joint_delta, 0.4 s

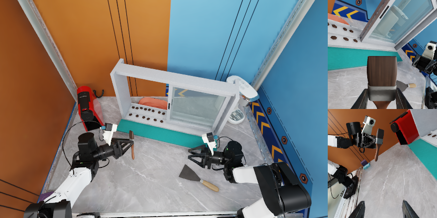R joints 8 93 22 63 -70 23, 270 -103 156, 18 98 -6, 83 -19 -52, 48. L joints 3 74 31 17 59 -16, 320 176 183, 50 -83 -24, -59 -53 61, 36. Camera -54 52 901, 62 -4 -78, -3 -100 3

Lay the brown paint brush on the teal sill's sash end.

R531592546650443554499 L389586498793533376464
